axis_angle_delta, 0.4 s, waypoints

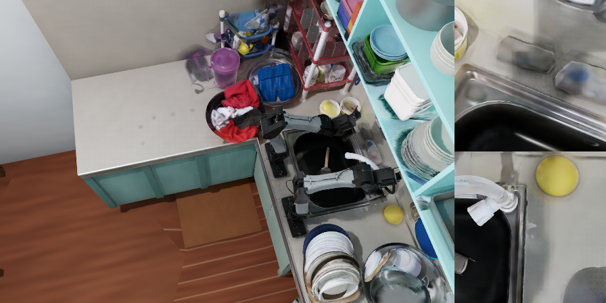R 283 -196 463, 48 1 -88, 3 -100 0, 92. L 350 157 322, 72 20 -67, 35 -93 10, 50. Camera -430 -580 1964, 10 42 -90, 97 -23 0

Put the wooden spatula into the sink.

right position: 0.0 0.0 0.0
left position: 4.4 -6.0 14.2; rotation: 0.35 -0.80 -0.49 31.7; gripper: 5.0
